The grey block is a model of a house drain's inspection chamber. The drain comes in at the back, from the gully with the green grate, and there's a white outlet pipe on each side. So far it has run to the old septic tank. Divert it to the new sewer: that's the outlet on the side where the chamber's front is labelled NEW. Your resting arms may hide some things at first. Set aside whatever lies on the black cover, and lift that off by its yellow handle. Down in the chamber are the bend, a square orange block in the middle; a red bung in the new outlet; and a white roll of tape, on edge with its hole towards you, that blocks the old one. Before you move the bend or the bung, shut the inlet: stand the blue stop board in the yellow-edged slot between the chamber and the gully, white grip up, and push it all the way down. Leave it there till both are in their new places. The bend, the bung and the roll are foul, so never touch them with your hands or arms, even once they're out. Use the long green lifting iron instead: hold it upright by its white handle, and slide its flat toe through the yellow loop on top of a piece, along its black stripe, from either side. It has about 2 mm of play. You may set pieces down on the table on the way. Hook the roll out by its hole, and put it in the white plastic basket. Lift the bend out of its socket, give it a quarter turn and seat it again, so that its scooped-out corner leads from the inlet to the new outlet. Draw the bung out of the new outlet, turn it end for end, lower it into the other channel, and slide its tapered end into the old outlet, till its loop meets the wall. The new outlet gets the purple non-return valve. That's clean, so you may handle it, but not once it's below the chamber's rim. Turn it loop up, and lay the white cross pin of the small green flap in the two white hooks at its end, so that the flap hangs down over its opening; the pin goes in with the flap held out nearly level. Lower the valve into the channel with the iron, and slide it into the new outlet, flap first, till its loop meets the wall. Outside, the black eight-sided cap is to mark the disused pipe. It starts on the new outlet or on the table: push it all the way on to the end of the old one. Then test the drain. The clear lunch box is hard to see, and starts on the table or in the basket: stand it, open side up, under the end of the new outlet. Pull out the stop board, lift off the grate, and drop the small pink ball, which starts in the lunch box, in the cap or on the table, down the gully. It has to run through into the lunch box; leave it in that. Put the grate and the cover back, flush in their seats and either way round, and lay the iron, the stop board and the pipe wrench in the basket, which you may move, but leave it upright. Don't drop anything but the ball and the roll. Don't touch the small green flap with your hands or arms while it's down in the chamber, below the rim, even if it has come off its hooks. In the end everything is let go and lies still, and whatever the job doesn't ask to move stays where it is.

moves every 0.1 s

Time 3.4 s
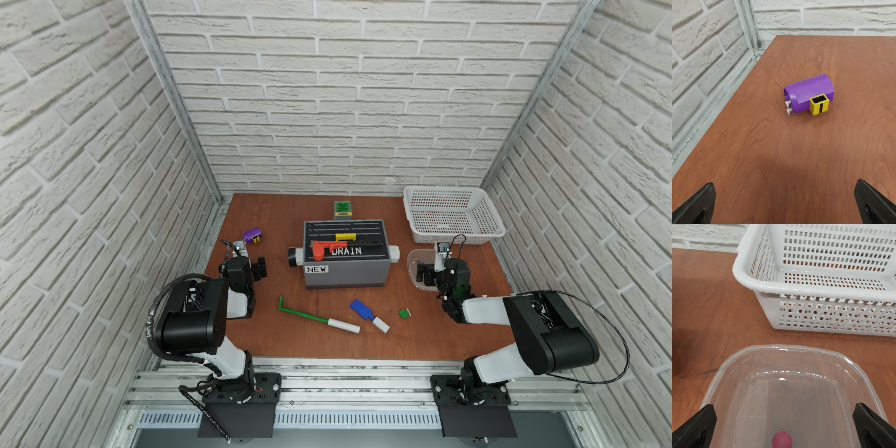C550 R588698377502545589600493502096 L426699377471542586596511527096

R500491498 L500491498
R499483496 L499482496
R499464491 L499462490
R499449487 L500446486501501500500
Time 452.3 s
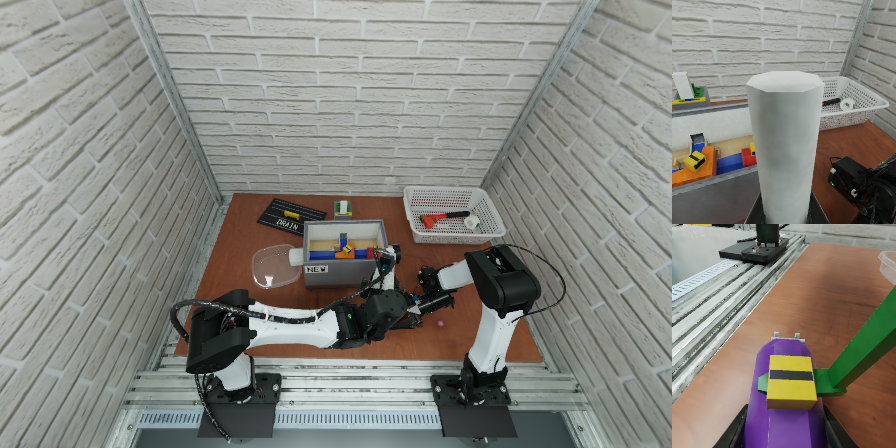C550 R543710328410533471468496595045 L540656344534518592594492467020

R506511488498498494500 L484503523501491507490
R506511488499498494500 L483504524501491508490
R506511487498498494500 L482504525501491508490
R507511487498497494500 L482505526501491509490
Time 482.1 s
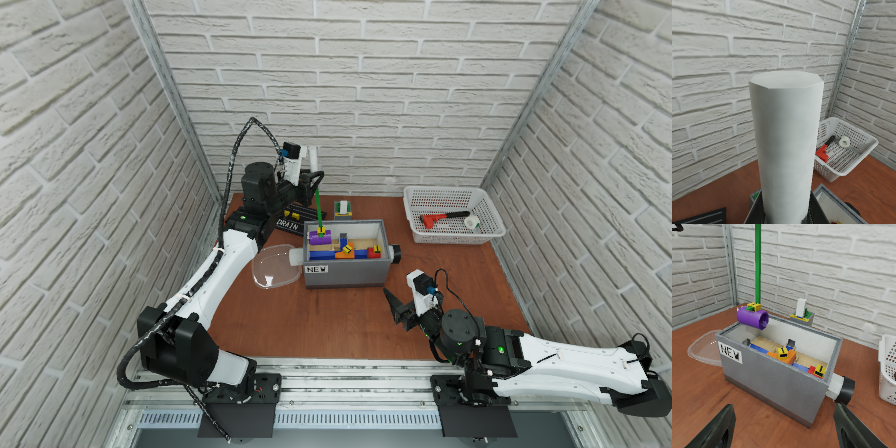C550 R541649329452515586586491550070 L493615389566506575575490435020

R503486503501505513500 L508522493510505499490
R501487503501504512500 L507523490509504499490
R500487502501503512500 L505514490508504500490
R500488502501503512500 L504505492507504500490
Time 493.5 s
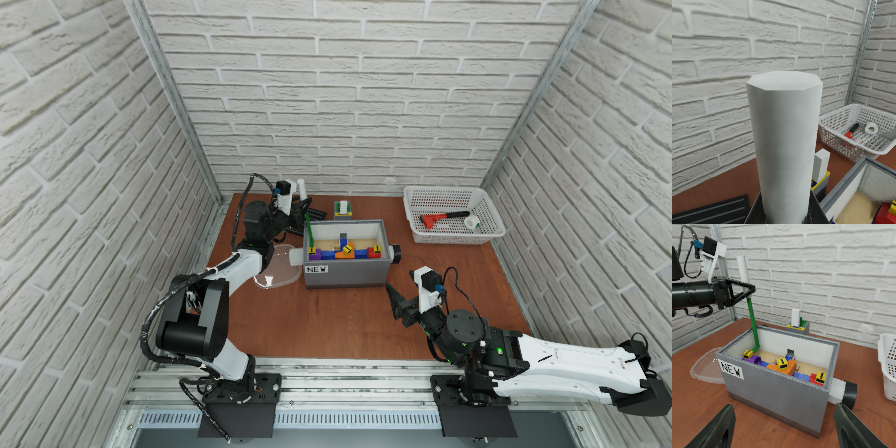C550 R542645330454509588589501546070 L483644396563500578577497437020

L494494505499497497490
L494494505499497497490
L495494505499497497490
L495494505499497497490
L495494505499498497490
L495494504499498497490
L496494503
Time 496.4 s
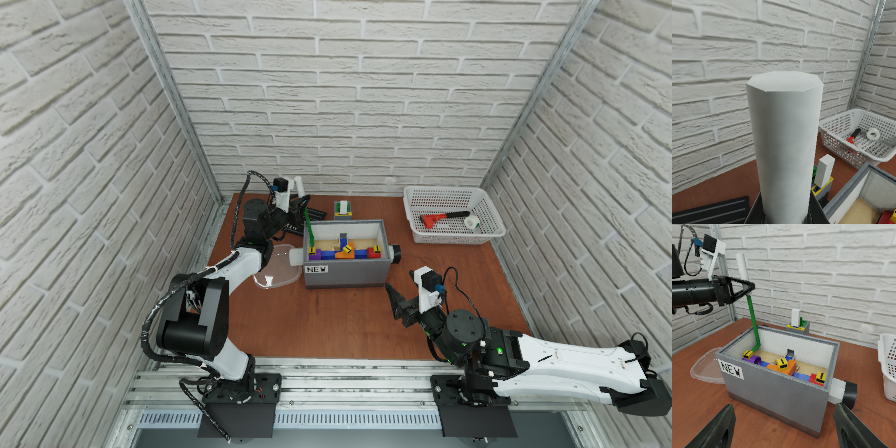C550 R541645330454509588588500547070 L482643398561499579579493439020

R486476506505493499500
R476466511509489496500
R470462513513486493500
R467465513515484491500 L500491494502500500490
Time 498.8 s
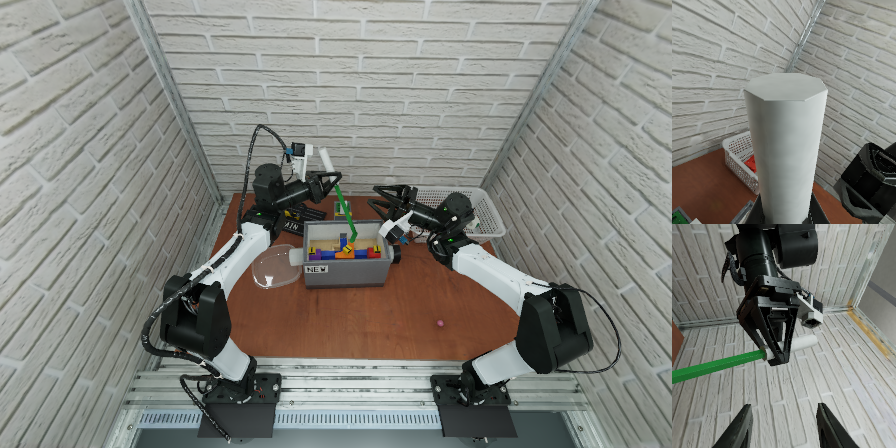C550 R526619374407481532518402494046 L506615388587493549541455421020

R520518507533491486500 L555551457463533494490
R520525505529491487500 L553554457463533495490
R519529504526492488500 L550555456463532496490
R518536501521493490500 L547556454463531497490
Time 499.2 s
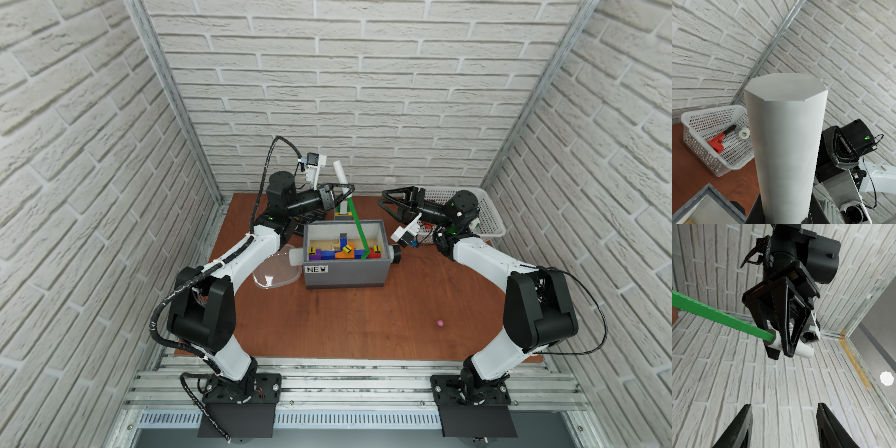C550 R534626379403486522507405469046 L515623383593495536525438426020

R517540500517493491500 L544557453464530498490
R512543498512494493500 L542557451464530499490
R507546498507496494500 L540558450465529500490
R490532500503498496500 L537555451467528501490
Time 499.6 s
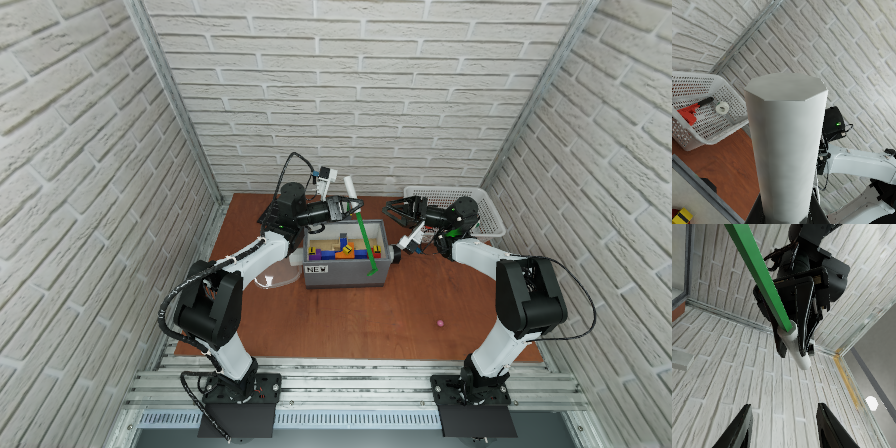C550 R537636379402490515503410456046 L522632378597497525515425435020

R477516504 L534551451468527501490
R476507503500501499500 L528541456473525501490
R479505505 L524534460476523501490
R491507507497504500500 L521529464479521502490
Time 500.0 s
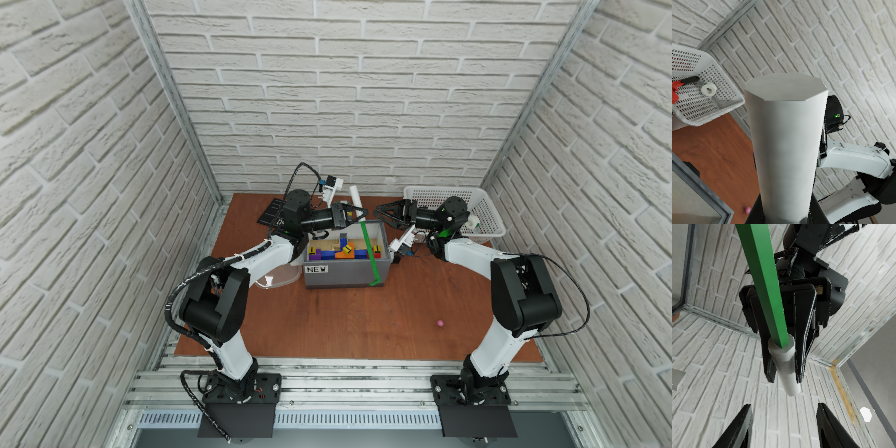C550 R531637378401490511503412452046 L524636375598496519508419441020

R497508509496505500500 L520529465480520503490
R499507508496504500500 L520530466481519504490
R499507508495504500500 L520531466481519504490
R499507507495503500500 L516529470482517504490
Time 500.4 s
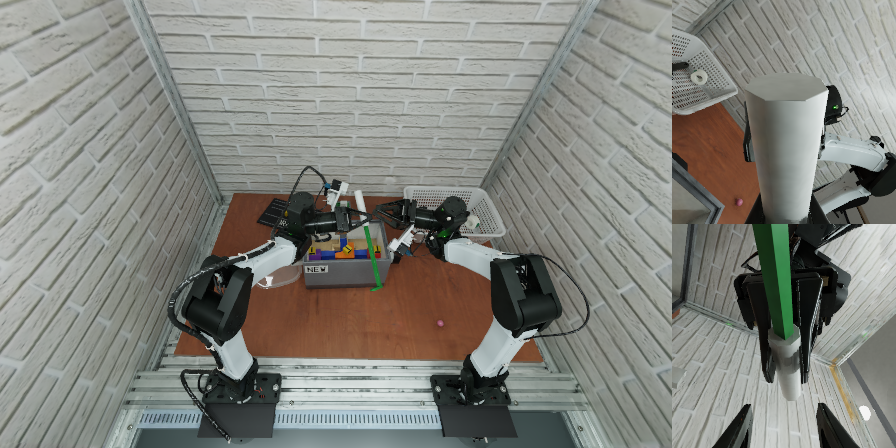C550 R531637378401490513503412452046 L528640371599498512505416446020

R498507507495503500500 L509521477485513503490
R498507505496502500500 L503510485490509502490
R499506504497502500500 L501503489495506501490
R500504502 L501500492498504500490
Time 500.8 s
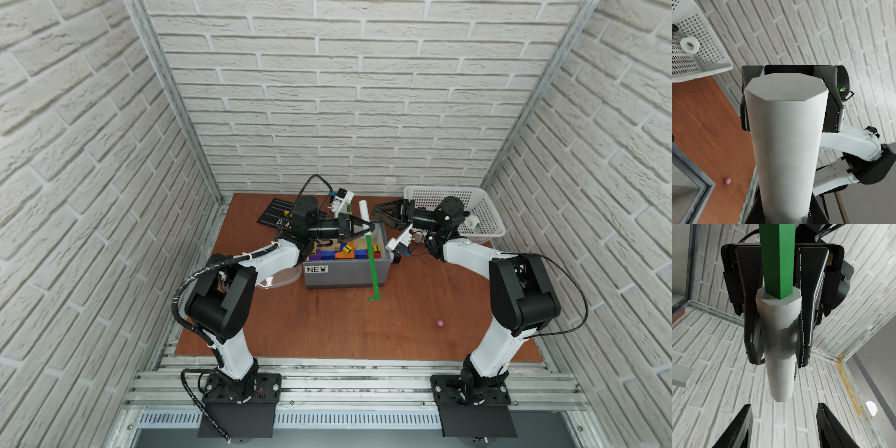C550 R530639380402490515502411455046 L529644368600501504503411455020

L500499495
L500499498
R500502498
R500502498 L500498500
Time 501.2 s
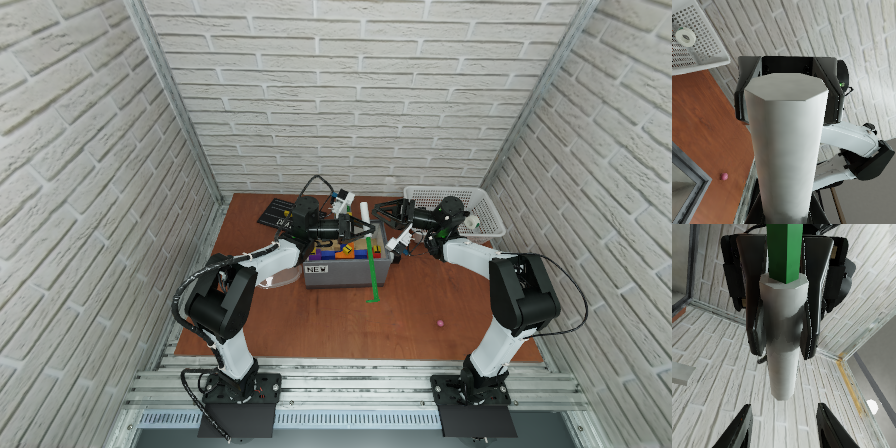C550 R530639380402490516502411455046 L530644367600501502502410456020

R500501498 L500498500
R500502498
R500501498 L500497501
L500497501
L500497501
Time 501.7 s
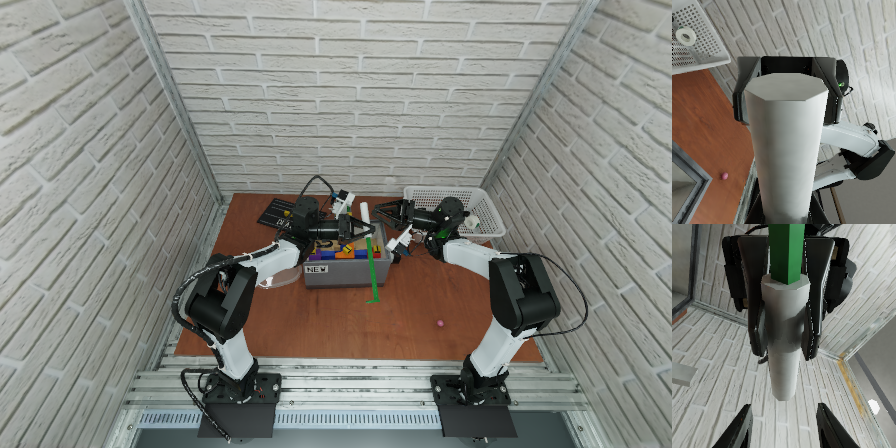C550 R530639380402490516501410456046 L530645367600501502502410456020

L500497501
L499497501
L499497501
L499498501
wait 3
R493498500
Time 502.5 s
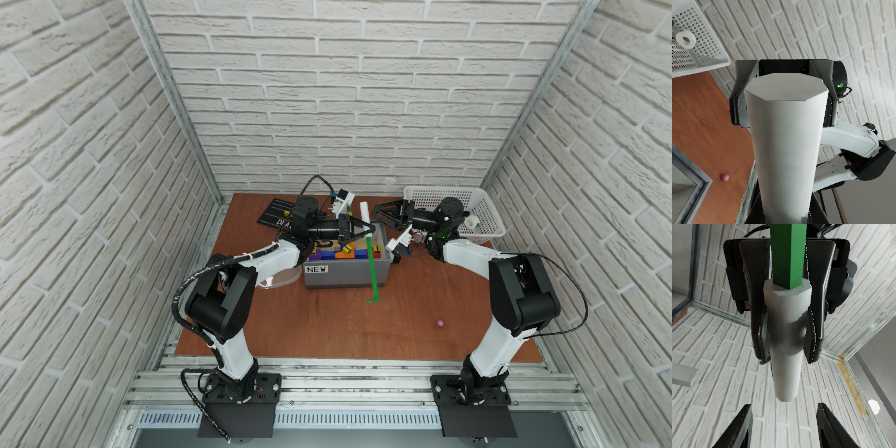C550 R530639380402491516501410456046 L530644367600501503502411455020

R487498500501499500500
R480497502
R478496506
R482494510
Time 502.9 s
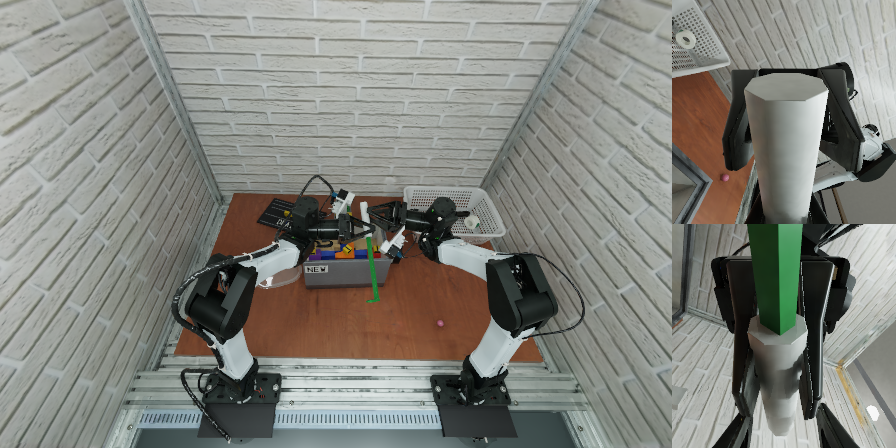C550 R524639378401491513503411455046 L530644367600501503502411455020

R486495512
R493498512499503500500
R497499510
R498499509
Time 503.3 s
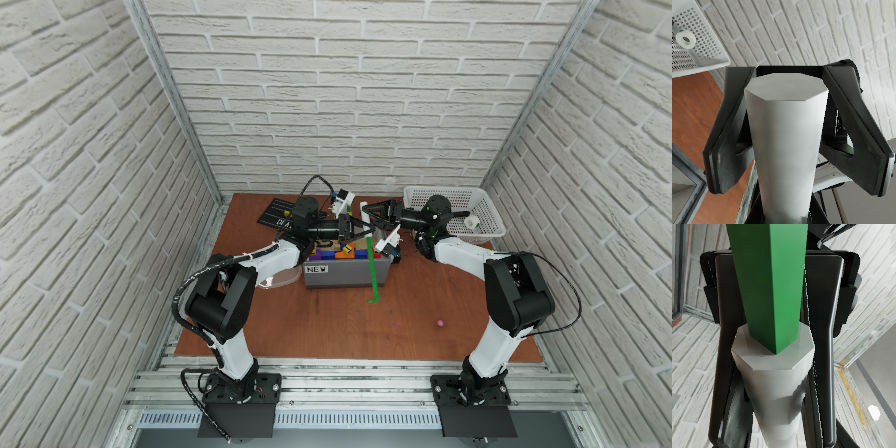C550 R522639379401491514502411455046 L530644367600501503502411455020

R499498508
R499498508
R499498507
R499498506
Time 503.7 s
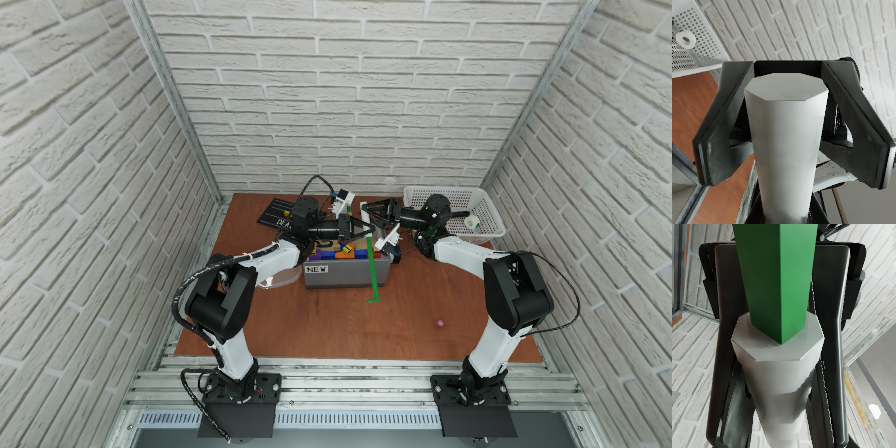C550 R521639380402491515502410456046 L530644367600501503502411455020

R499499504
R500499502
hold
hold
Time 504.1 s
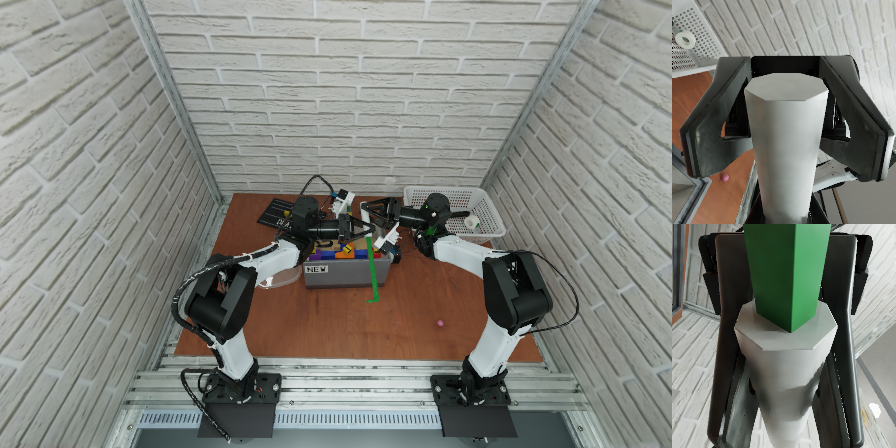C550 R521638381402491515502410456046 L530644367600501503502411455020

hold
R500500500501500500463
R500500500501500500463
R500500500500500500482
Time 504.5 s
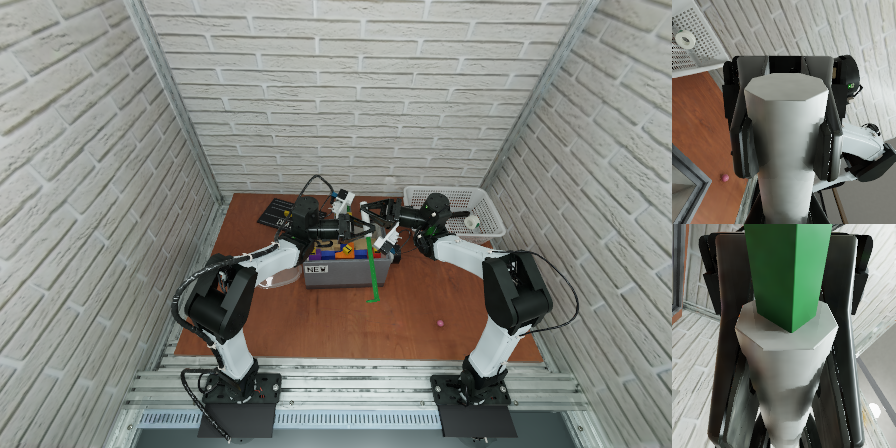C550 R521638381402491515501411455020 L530644367600501503502411455020

R500500500500500500490
R500500500500500500490
R500500500500500500490
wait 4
L500500500499500500522
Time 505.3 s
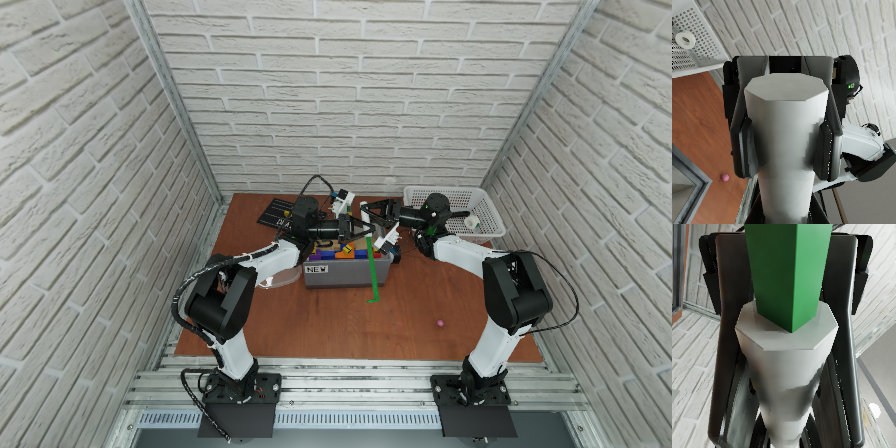C550 R521638381402491515501411455020 L530644367600501503502411455022

L500500500500500500522
L500500500499500500516
hold
L501502500
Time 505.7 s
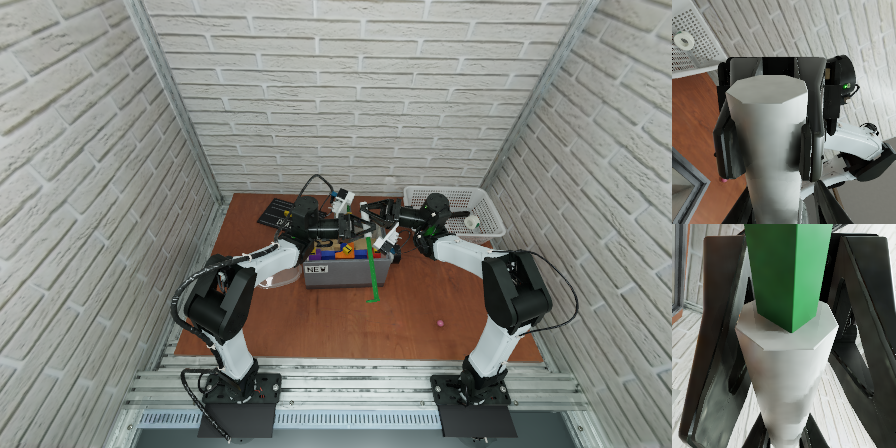C550 R521639381402491515501411455020 L529643366600500503501411454041

L501502500
L492496500501500500500
L483490501502499499500
L475492499
L469497498501500501500
L472505497499501501500
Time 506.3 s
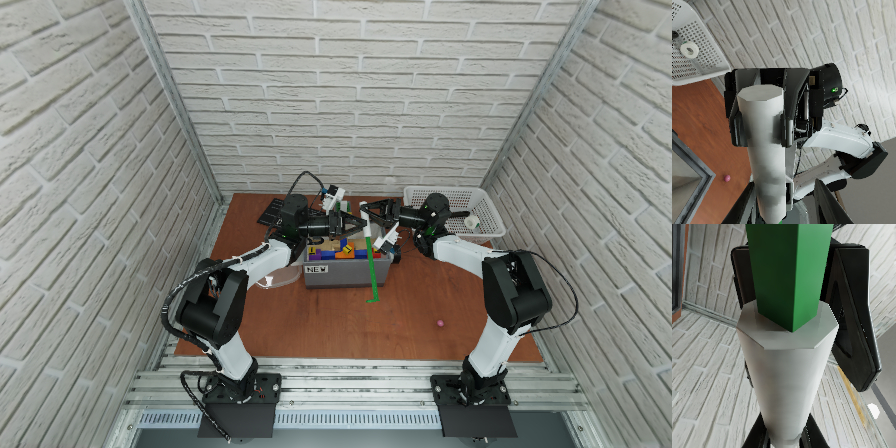C550 R521638381402491515502411455020 L522640368600499506502412453041

L478510497498502502500
L487516495497503502500
L492516495496504502500
L496513495497504502500
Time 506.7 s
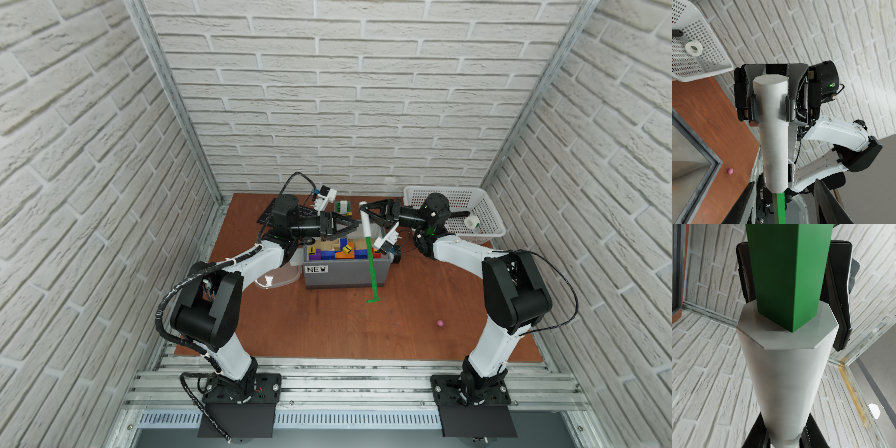C550 R521638381402491515502411455020 L517641367600500504502411454041

L498510497498503501500
L499509498
L499509499
L499509499
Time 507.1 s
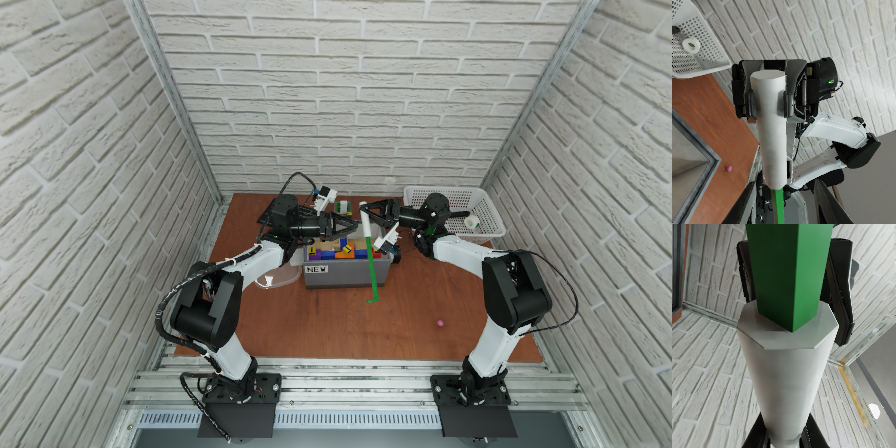C550 R521638381402491515502411455020 L517641367600500503501411454041

L499509499
L499509500
L500507500
L500505501
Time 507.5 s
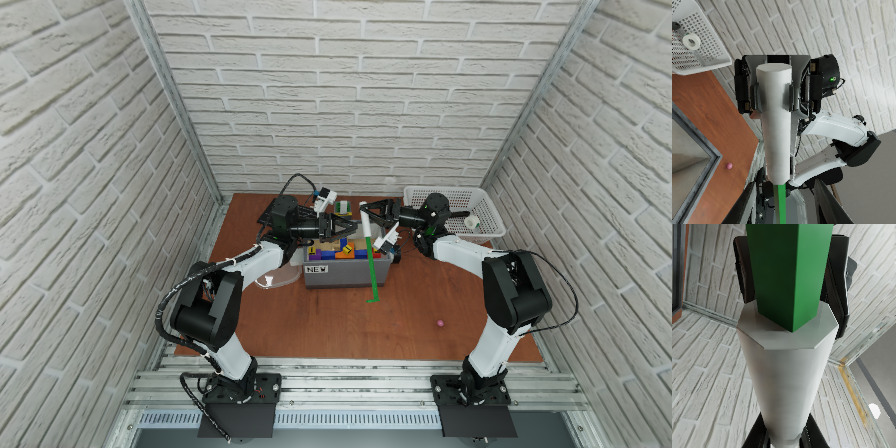C550 R521638381402491515502411455020 L517642366600500502501411454041

L500505501
L500505501
L501504501
L501503501
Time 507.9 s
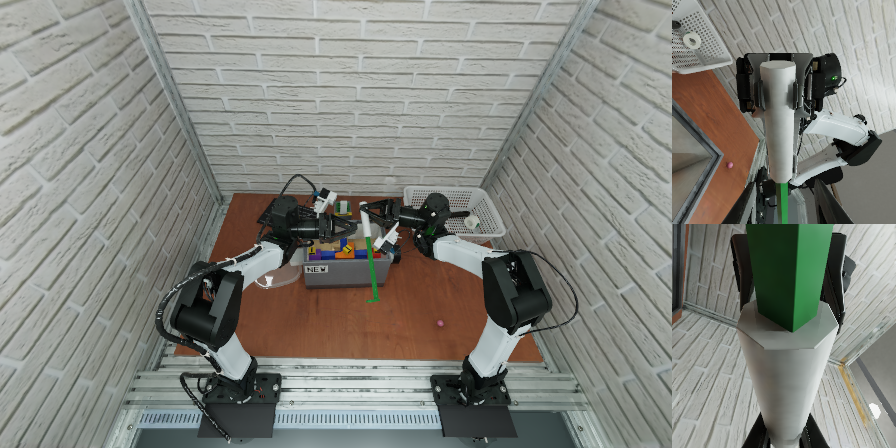C550 R521638381402491515502411455020 L517643366600500502501411455041

L501502501
hold
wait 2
R507501508495502501490
R515502516490505502490
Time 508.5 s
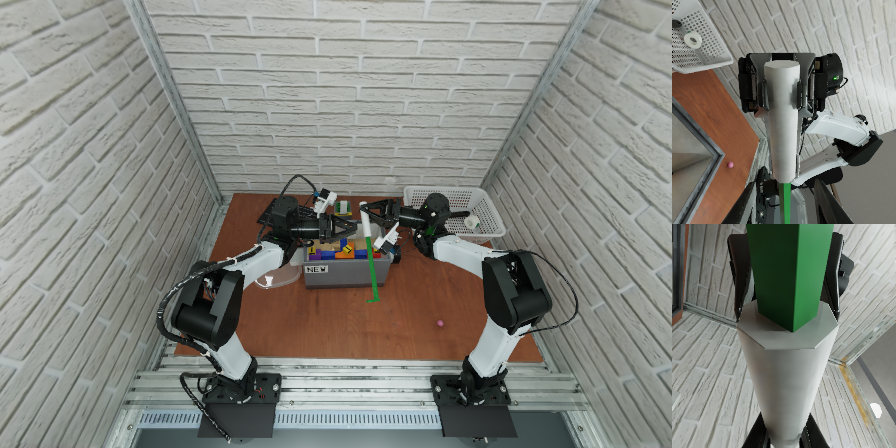C550 R522638381402491516502410457020 L517644366600500502501411455041

R527504532478509504490
R537507547468514506490
R545509557459516509490
R548509563453518512490
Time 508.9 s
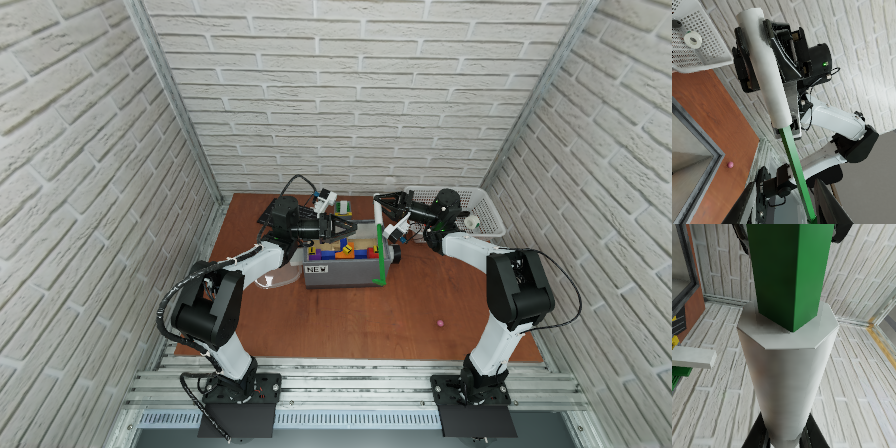C550 R534640394406492532503401485020 L517644366600500502501411455041

R546509558454517515490
R543509552456516516490
R536510542461514516490
R532509537466512515490
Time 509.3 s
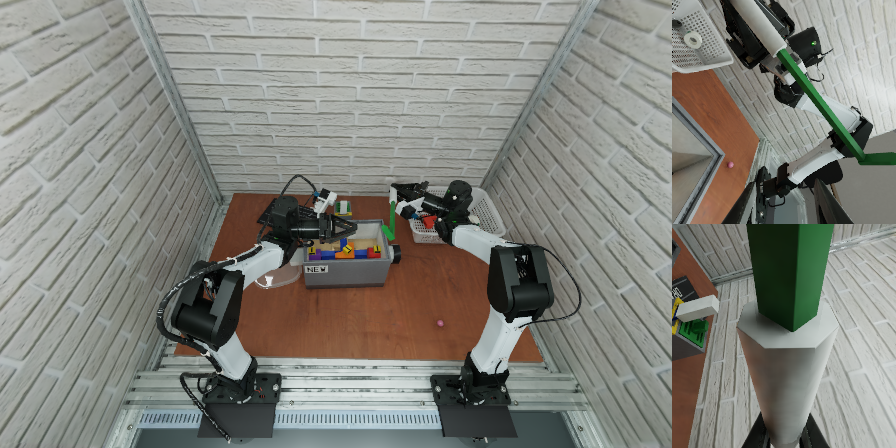C550 R548642408414497550517404523020 L517644366600500502501411455041

R533508535467512516490
R536507536467513518490
R537508534468513518490
R535508531469512519490
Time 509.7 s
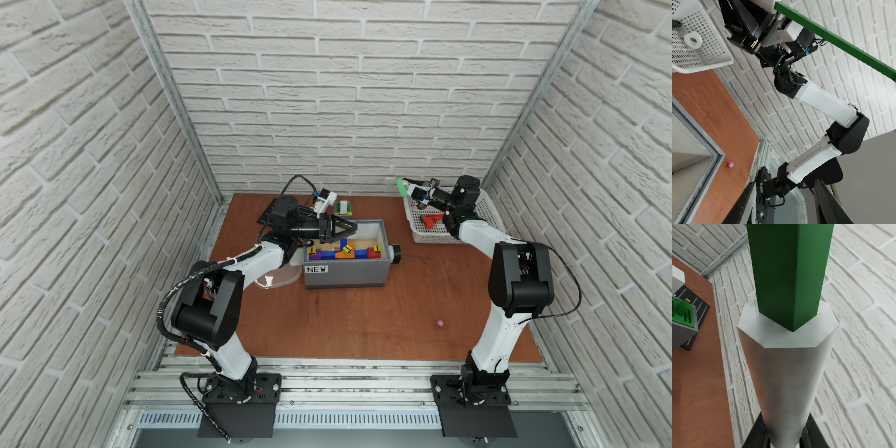C550 R559644417422501562537420547020 L517644366600500502501411455041

R535509530469513520490
R536509530468514522490
R535508528470514523490
R533508526472513522490
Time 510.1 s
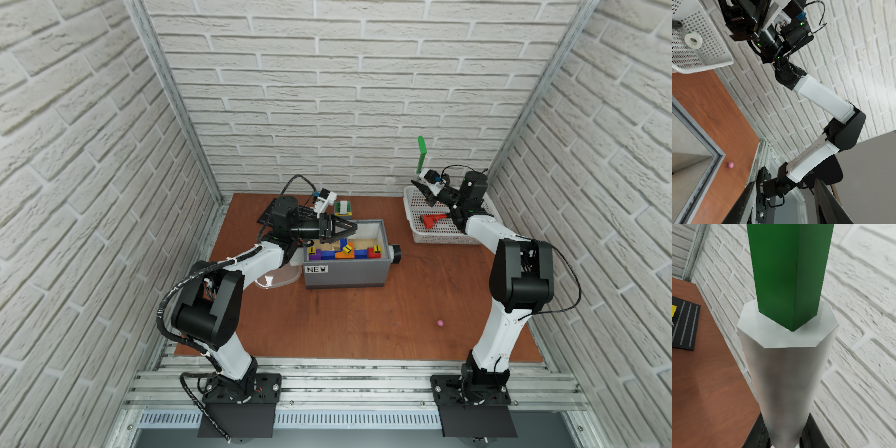C550 R570647425432507573559446561020 L517644367600500502501411455041

R532509524472513524490
R532509524472514525490
R531508522473514525490
R529508520475514525490
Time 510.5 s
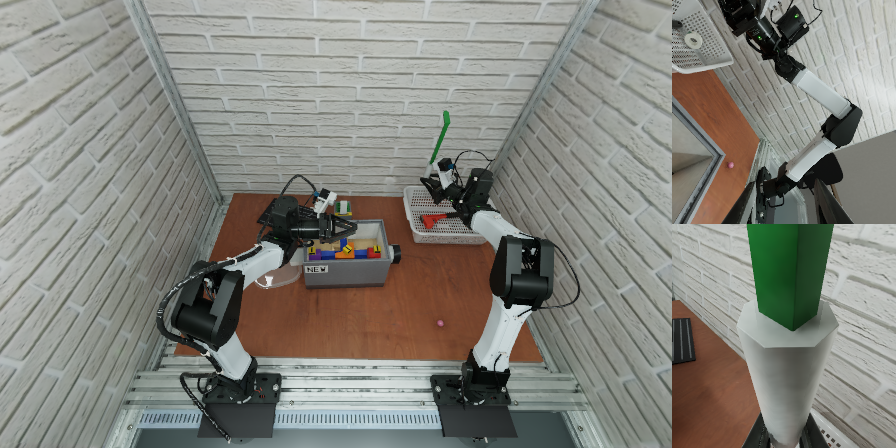C550 R580650431441514580577480560020 L517644367600500502501411455041

R527508519476514525490
R526509518476515526490
R524509518477515526490
R523510517478515526490
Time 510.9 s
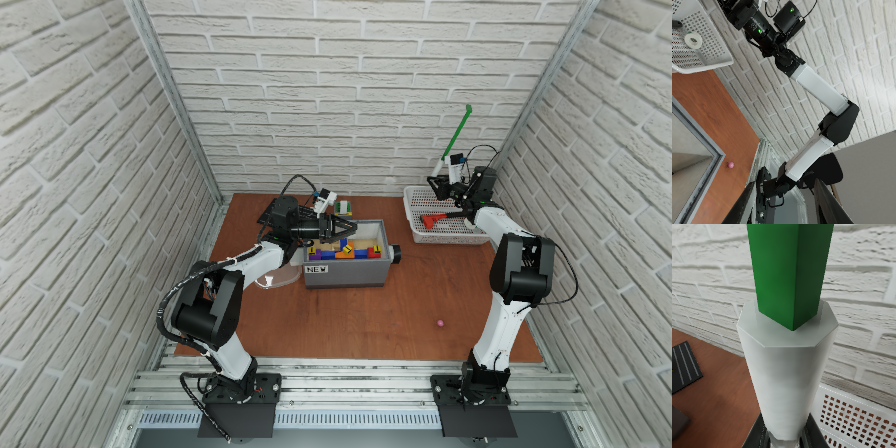C550 R588655435450522584587516547020 L517644367600500502501411455041

R521510516479515526490
R520510515480515525490
R518511515480516526490
R517511514480516526490
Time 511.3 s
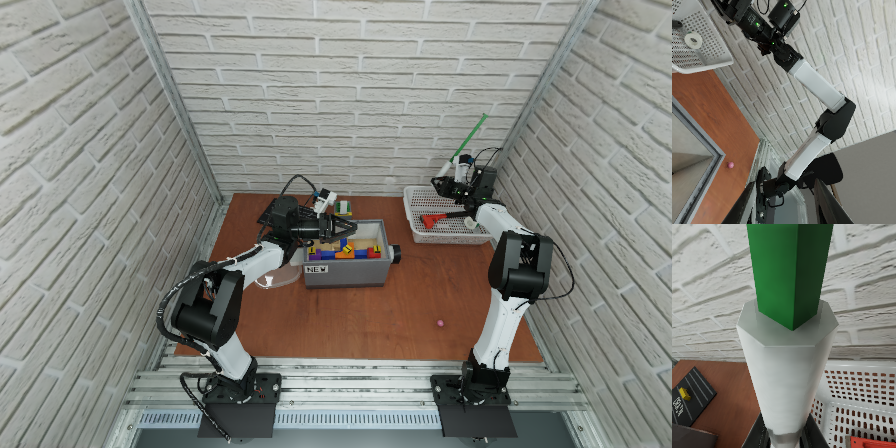C550 R594660438458531585585547524020 L517644367600500502501411455041

R512512513481516525490
R509512513482515524490
R505515512482516525490
R503517512482517525490
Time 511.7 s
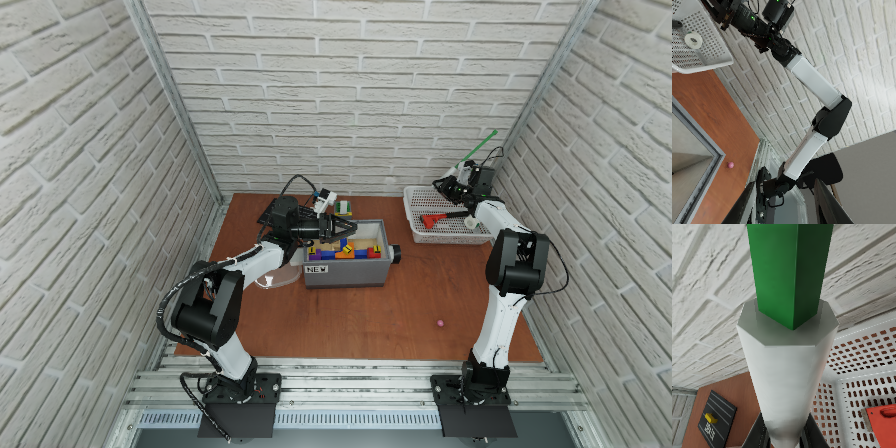C550 R597666440465541584571570496020 L517644367600500502501411455041

R500518511483518524490
R498517511484517523490
R493519511484517523490
R491521511483518523490
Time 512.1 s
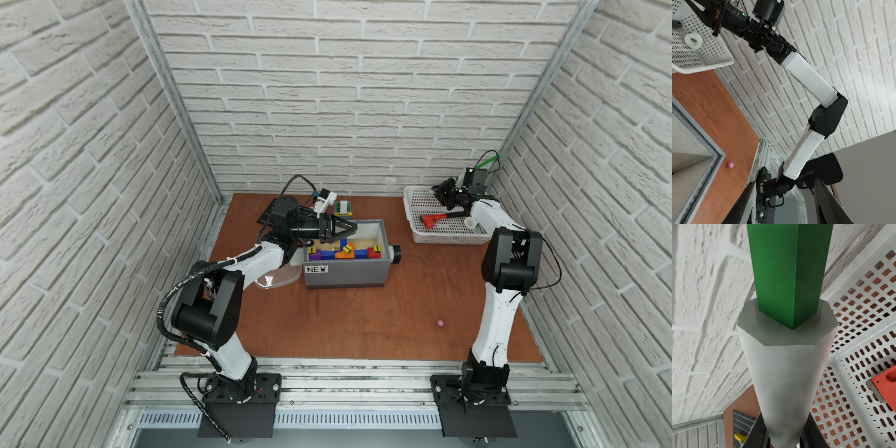C550 R597675441470551581549581467020 L517644367600500502501411455041

R489524510483519523490
R488527508483519522490
R486529506483519521490
R484529506484519520490
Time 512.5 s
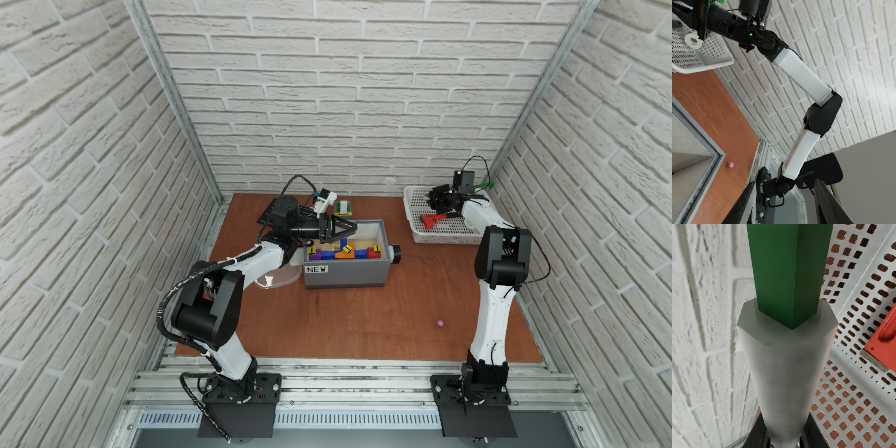C550 R594686441474562574521578442020 L517644367600500502501411455041

R484531507486518517490
R484533508488516515490
R488534514494511510490
R491534518500507506490
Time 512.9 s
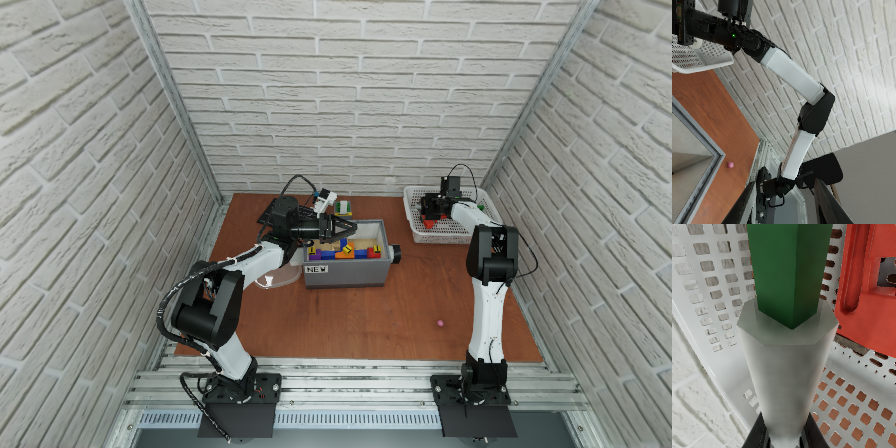C550 R589698441476570567499569428020 L517644367600500502501411455041

R495524521504503502490
R496512524508500500490
R496506521507499499490
R495505518506498499490
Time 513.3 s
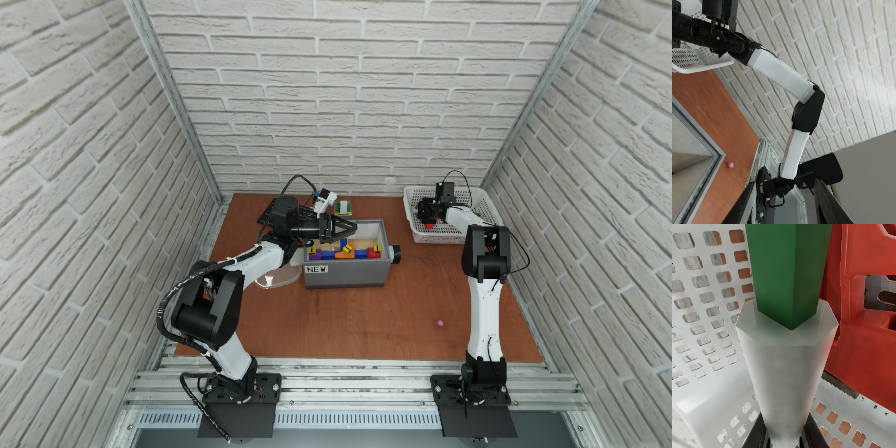C550 R589705443478570568495569428020 L517644367600500502501411455041

R494507514505497499490
R494507511504497499490
R494506509504496499490
R494504508503497499490
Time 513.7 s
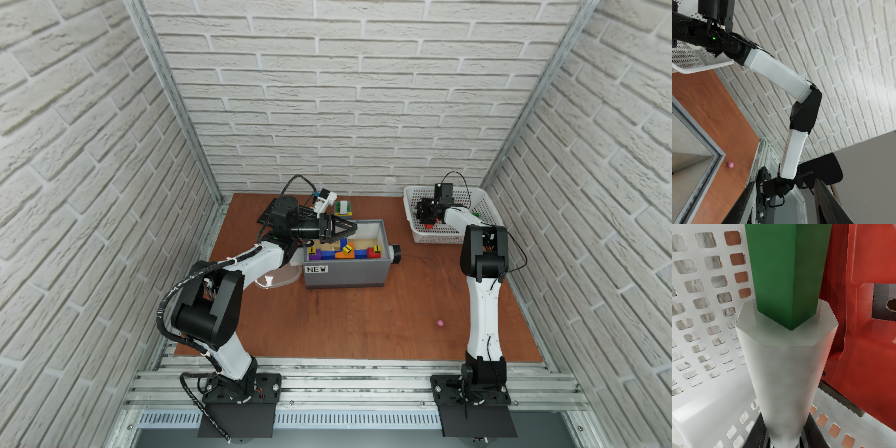C550 R589707444479570568495569428020 L517644367600500502501411455041

R494502508504496499490
R494500509504496499490
R494500509504496499490
R494500509504496499490
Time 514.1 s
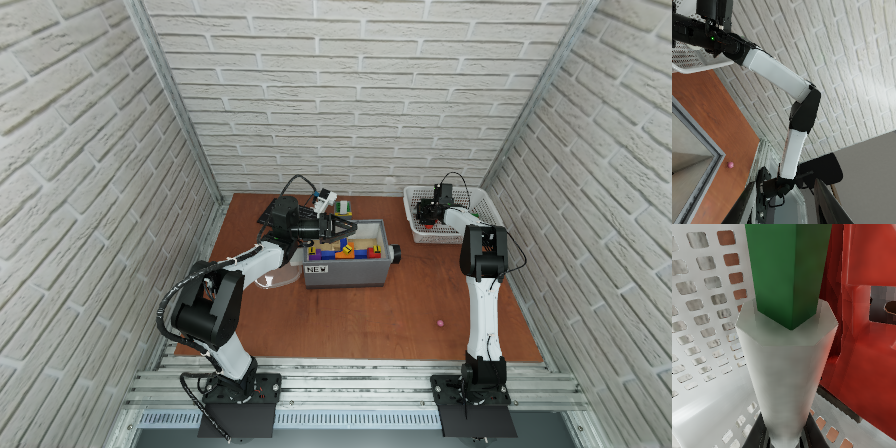C550 R589708445479570568495569428020 L517644367600500502501411455041

R495498508504496499490
R496495507504497499490
R496493505504497499490
R496494504503498500490
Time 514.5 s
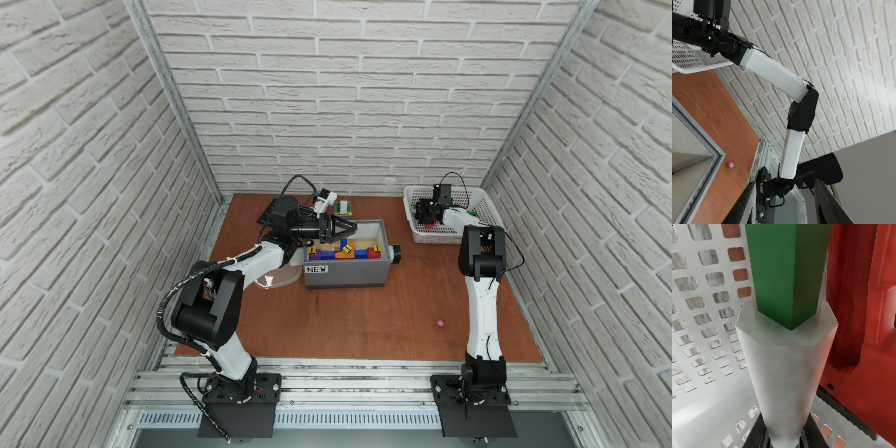C550 R588708446478568570497571430020 L517644367600500502501411455041

R498496502
R500498501
R502500500
R503501499
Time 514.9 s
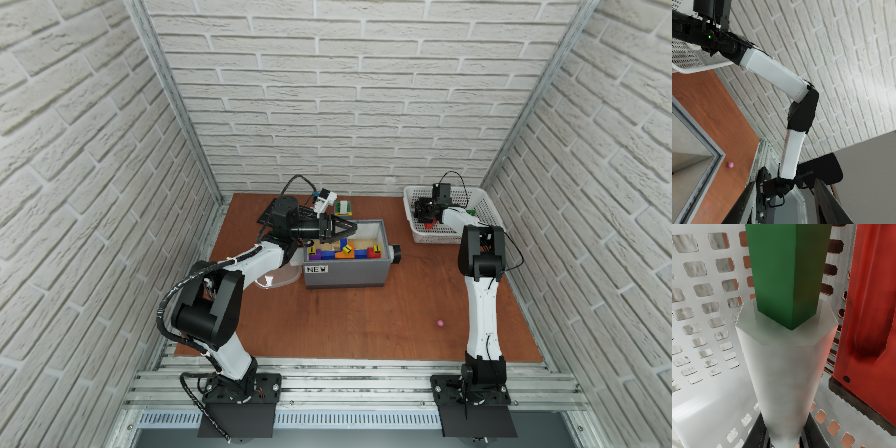C550 R587707447476567570498572431020 L517644367600500502501411455041

R503501499
R503501499
R502501499
R501501499
R501502499
R501501499
hold
R501501499499500500520
R501501499499500500520
R500501499499500500514
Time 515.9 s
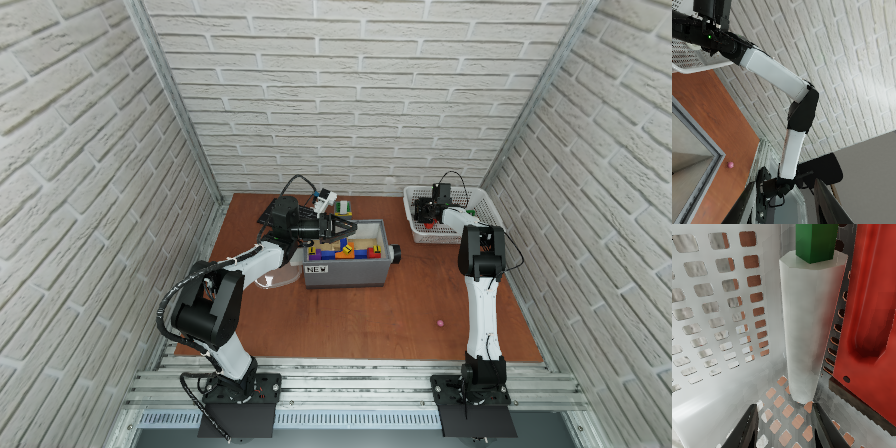C550 R587707447476567570498572431038 L517644367600500502501411455041

hold
hold
hold
R503487491 L503490501504494502500
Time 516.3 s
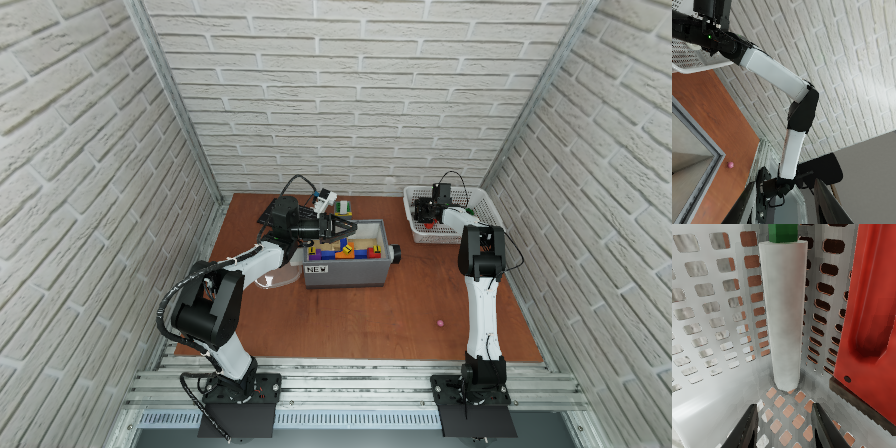C550 R587707447476567570498572431038 L517644367600501503502411455041

R505474483497500500500 L506481501508489504500
R507460479497500499500 L503478498512484508500
R510446478499500498500 L500475492515481511500
R518444484503500492500 L492482489515480515500
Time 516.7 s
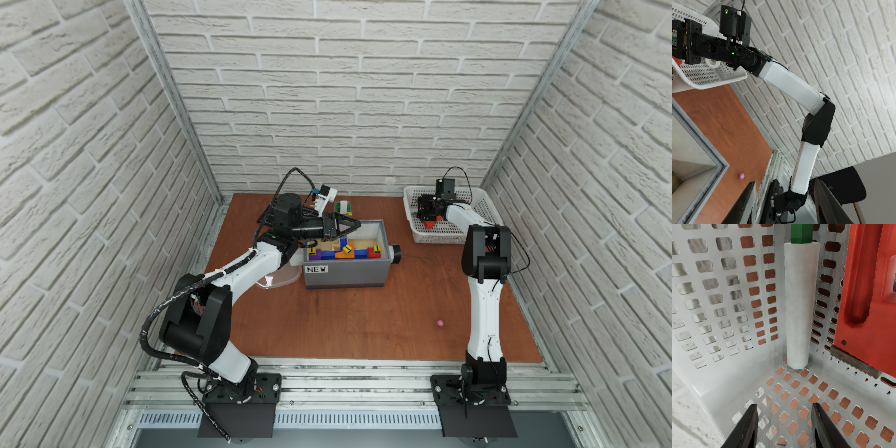C550 R588699443477568569499571430038 L518639365598507517515415449041

R524454487505500487500 L488493489514480519500
R525457495508500481500 L482503489512481522500
R525455501511500478500 L479509487511482524500
R518452501512499477512 L475512484511485526500
